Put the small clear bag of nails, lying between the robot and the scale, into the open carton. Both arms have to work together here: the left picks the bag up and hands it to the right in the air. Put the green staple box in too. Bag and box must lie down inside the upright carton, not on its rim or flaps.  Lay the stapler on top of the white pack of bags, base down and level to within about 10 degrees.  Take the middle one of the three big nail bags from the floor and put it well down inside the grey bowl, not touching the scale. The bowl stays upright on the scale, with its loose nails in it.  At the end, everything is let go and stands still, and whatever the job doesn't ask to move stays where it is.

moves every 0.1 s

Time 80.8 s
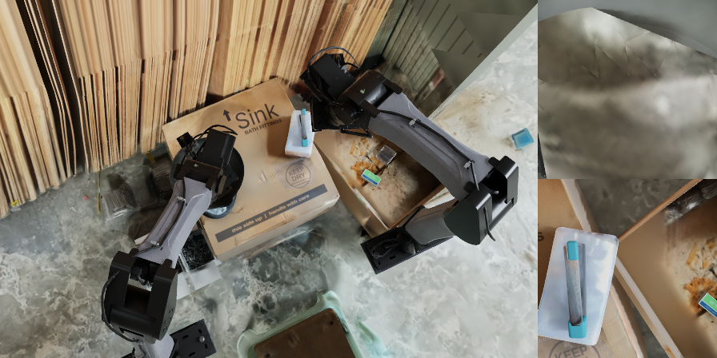C575 R532721341493594534600507502060 L463752314487596526583496555061

L499450499
L499431499
L490425485
L480426469
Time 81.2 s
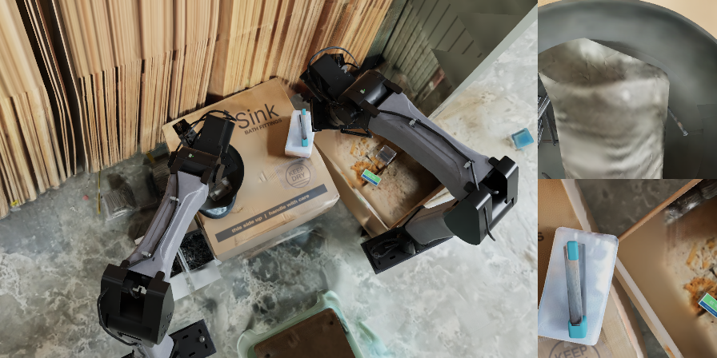C575 R532721341493594534600507502060 L463736315488595528583494555061

L472442457497500501510
L472457458497501500510
L478471463496501500506
L482482466496502500500
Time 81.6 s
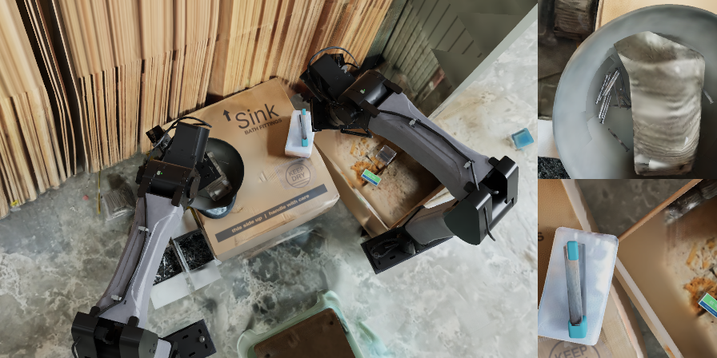C575 R532721341493594534600507502060 L455723306487595529583494556071

L489490473495502500500
L491491476496502500500
L492490479
L492489479
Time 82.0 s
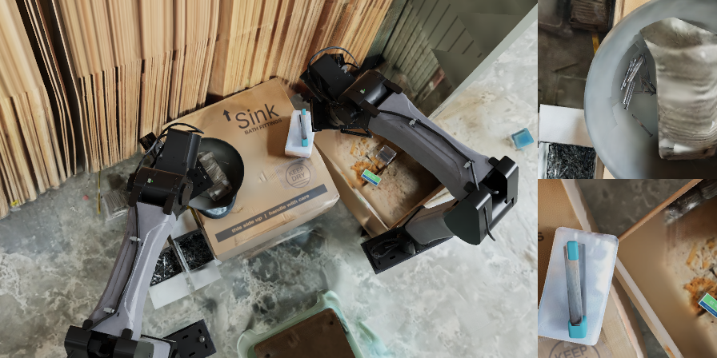C575 R532721341493594534600507502060 L452722302487595527583496555071

L492488481
L493489483
L493491483
L494491482
